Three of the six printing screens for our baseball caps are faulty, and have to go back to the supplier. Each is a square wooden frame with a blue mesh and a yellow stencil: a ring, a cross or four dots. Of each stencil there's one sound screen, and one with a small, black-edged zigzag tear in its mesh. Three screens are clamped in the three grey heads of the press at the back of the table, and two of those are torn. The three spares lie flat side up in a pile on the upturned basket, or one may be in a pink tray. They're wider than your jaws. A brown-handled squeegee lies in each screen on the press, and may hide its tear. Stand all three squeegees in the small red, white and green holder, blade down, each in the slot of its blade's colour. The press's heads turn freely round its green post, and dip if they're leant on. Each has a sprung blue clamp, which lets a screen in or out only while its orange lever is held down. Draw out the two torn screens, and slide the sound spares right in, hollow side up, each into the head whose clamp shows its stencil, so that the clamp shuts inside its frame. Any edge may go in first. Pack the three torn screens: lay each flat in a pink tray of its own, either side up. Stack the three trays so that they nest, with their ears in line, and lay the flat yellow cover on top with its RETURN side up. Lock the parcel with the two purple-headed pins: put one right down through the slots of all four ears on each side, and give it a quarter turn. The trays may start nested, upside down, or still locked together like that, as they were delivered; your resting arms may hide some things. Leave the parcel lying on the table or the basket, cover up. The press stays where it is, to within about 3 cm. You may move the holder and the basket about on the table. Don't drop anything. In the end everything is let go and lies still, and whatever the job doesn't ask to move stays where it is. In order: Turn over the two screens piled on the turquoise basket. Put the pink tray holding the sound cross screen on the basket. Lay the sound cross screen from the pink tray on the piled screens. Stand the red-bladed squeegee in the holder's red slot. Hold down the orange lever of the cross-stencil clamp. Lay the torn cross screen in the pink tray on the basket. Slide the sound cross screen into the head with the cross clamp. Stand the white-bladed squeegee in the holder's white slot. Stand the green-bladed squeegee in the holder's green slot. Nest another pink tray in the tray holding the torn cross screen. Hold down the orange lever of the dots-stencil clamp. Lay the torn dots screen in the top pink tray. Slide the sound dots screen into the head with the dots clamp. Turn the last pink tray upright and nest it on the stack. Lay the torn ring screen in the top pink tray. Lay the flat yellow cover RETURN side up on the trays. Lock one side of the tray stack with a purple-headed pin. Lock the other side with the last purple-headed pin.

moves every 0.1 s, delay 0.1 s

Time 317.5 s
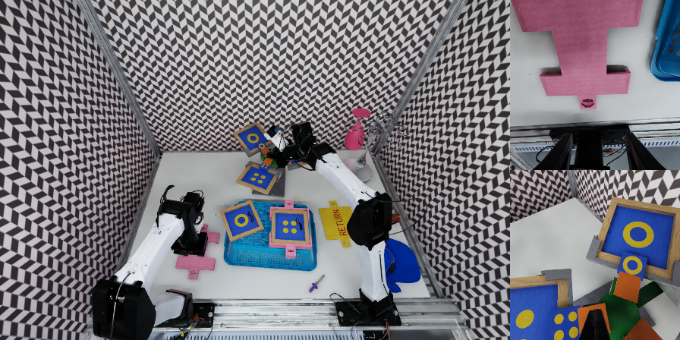C551 R511669407432558546557501582000 L446700318499599487600500491051

L490525475493499500500
L491521477494499500500
L492517481495500500500
L494513484495500500500
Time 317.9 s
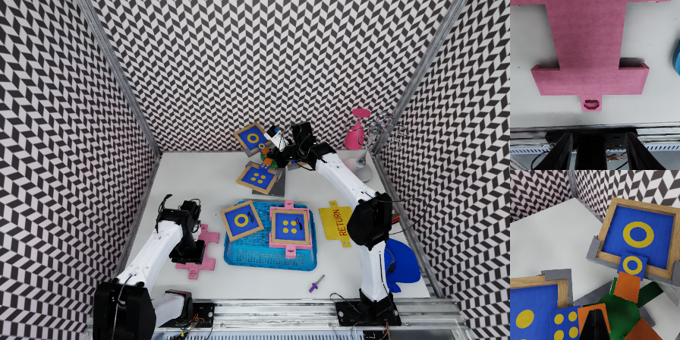C551 R511669407432558546557501582000 L443707313500599484600499494051

L495511485495500500500
L496511486495500500500
L496511485495500500500
L496511485495500501500
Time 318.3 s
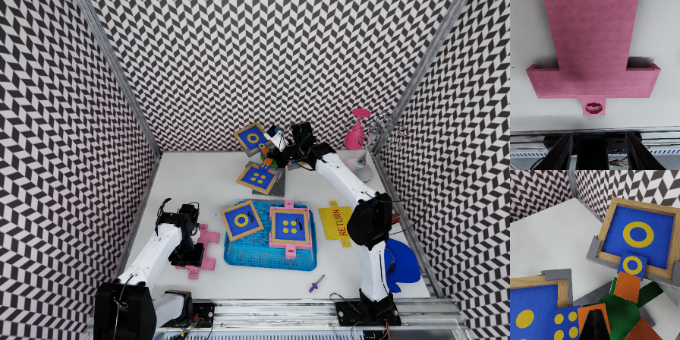C551 R511669407432558546557501582000 L442710313500599483600499494051

L495511485495500501500
L495511485495500501500
L495508486495500501500
L496505487495501501500
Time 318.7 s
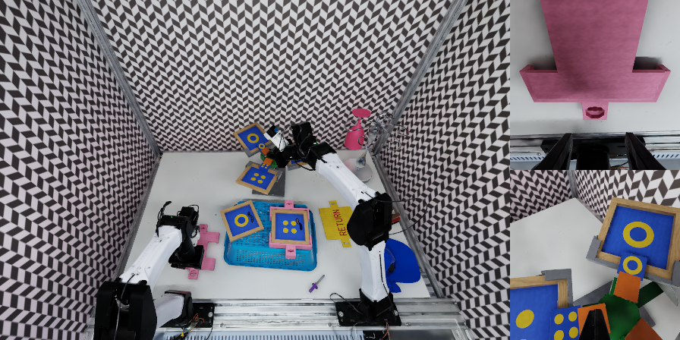C551 R511669407432558546557501582000 L442712312500599483600499495051

L497503487495501501500
L497503487495501500500
L497503486494501501500
L497503486494501501500
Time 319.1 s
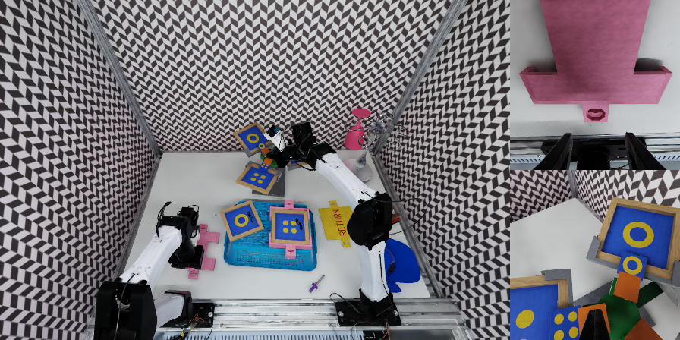C551 R511669407432558546557501582000 L441713312500599483600499494051

L497502487495500501500
L498500489496500500500
L499499492497500500500
L499499495
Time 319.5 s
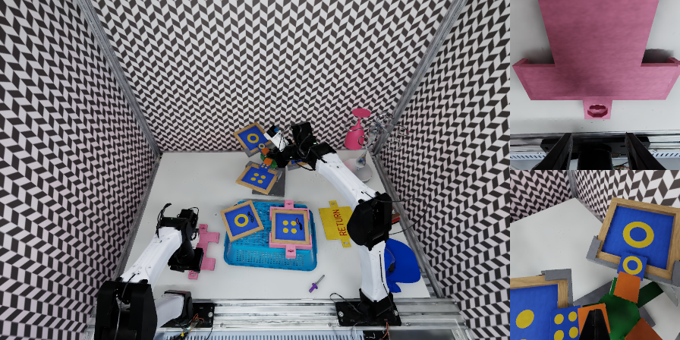C551 R511669407432558546557501582000 L441713309499598479600500494051

L500499498
hold
hold
hold
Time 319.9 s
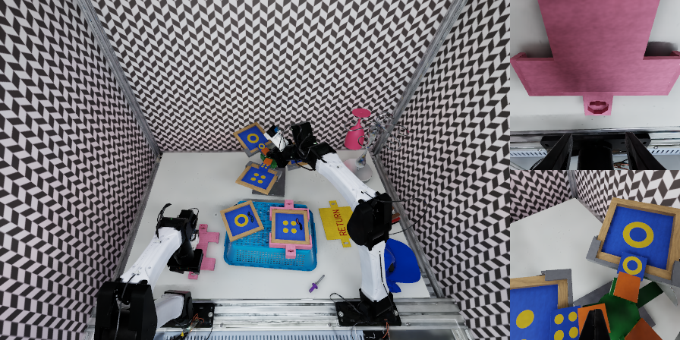C551 R511669407432558546557501582000 L441713308499598478600499494051

hold
L500509501
L500516502
L500517503
L500517506
L500516508
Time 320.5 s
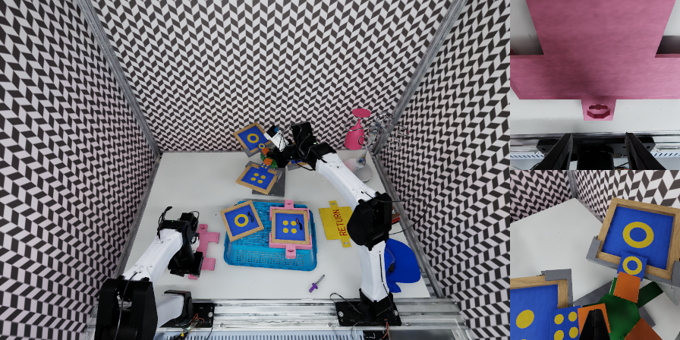C551 R511669407432558546557501582000 L440717307499597477600499494051

L500515508
L501514508
L501510508
L500510507
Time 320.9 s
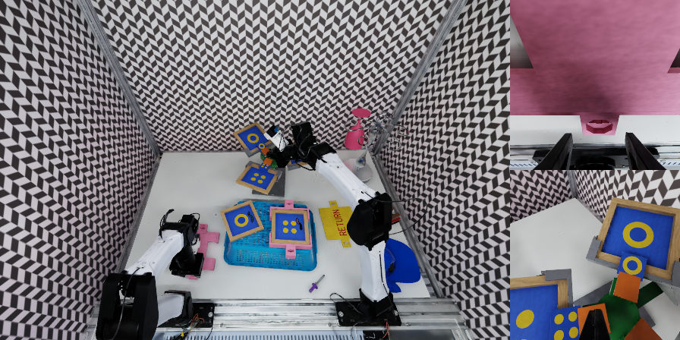C551 R511669407432558546557501582000 L440721307499597477600499494051

L500511506
L500512505
L500510505
L501506506
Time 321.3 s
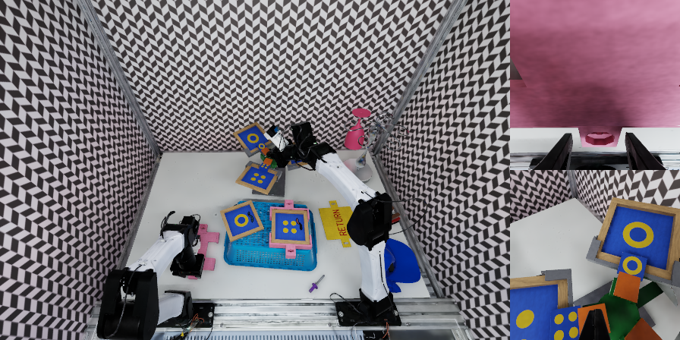C551 R511669407432558546557501582000 L440723307499597477600499494051

L501504506
L500503505
L500503505
L500503504
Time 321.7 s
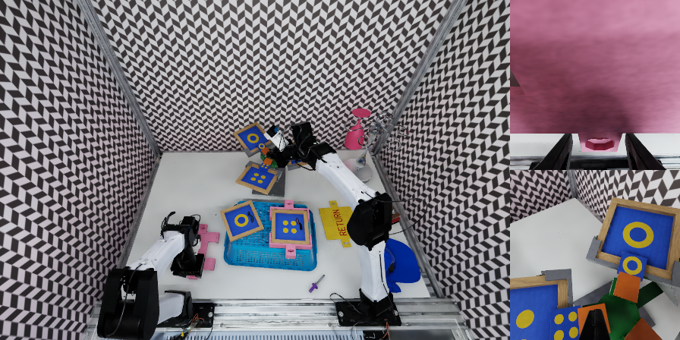C551 R511669407432558546557501582000 L440723308499598478600499494051

L500502503
L500501503
hold
L500501500500501500460
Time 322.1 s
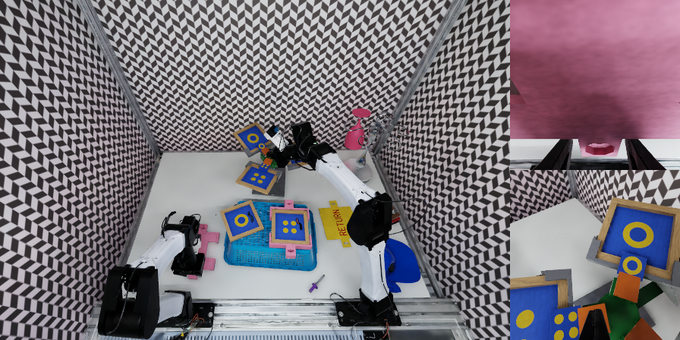C551 R511669407432558546557501582000 L441724309499598479600499494051

L500500500500501500460
L500500500499501500467
L500500500499500500469
L500500500499500500469
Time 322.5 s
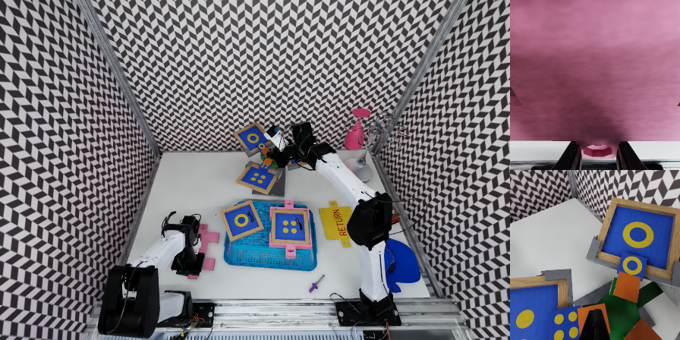C551 R511669407432558546557501582000 L440724309499598479600499493032

L500499499499500500469
hold
hold
hold
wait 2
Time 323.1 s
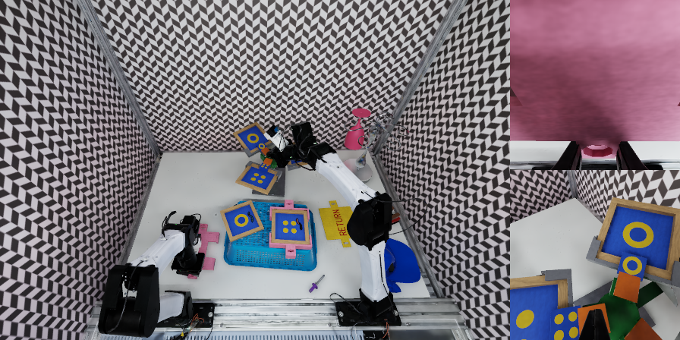C551 R511669407432558546557501582000 L440724309499598479600499493032

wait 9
R499497491496500501540 L500496499
R499494483493501501540 L500492499
R502488469487502503538 L500487499
R504482458483503504513 L500483501
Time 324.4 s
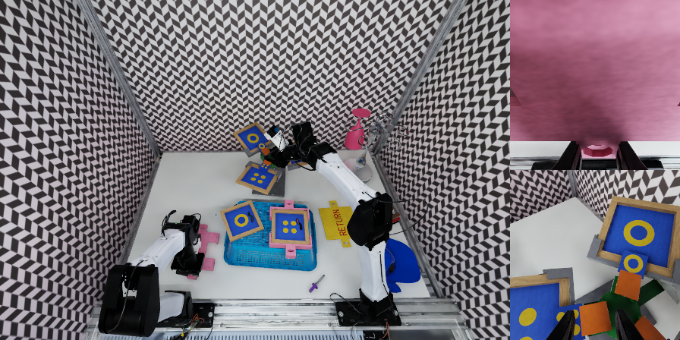C551 R512667406433559545558505581045 L440723308499597476600499493032

R504485459483502504507 L500483503503500500490
R504491456479502504500 L496480505506501500490
R504501453475503503500 L491477505507502500490
R503508455475502502500 L489477505508502500490
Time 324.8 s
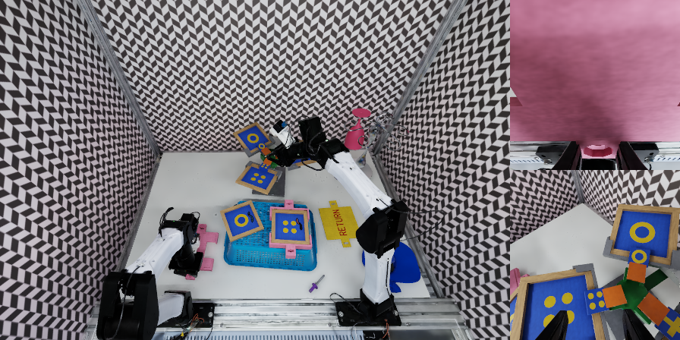C551 R514657395430559540560517578051 L439717307499597476600499494032

R503504452474502503500 L485472506511506500490
R502500449474502503500 L482468505515509501490
R501500452475502503500 L482468506515510501490
R502499449475502503500 L486469508517513502490
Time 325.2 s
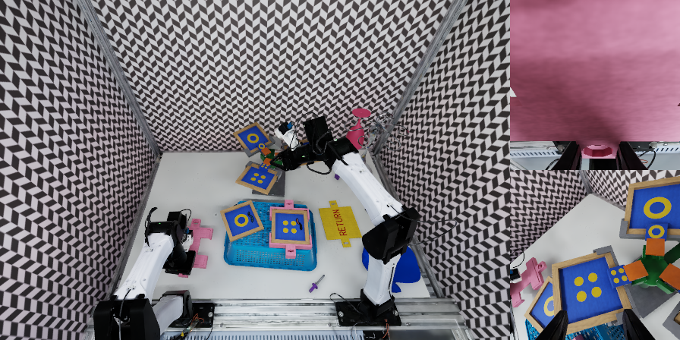C551 R517653384429563532561534572051 L434708307499599488600500491032

R502498448474502503500 L491472509517514502490
R502499452475502503500 L494476510517513502490
R502498450474502503500 L496475512519513502490
R503498449473502503500 L498474515520513502490
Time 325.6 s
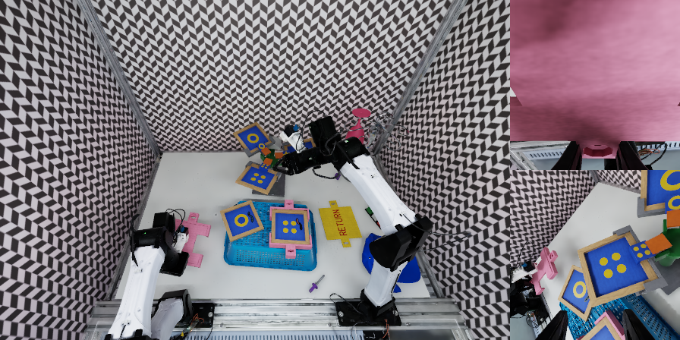C551 R518648374427564524561547564051 L432701307497600499598502481032

R502499452475502503500 L499475516519512501490
R503496450475502503500 L500474518520512501490
R503496449474502503500 L503474519521512501490
R502498453475501502500 L505475519521511500490
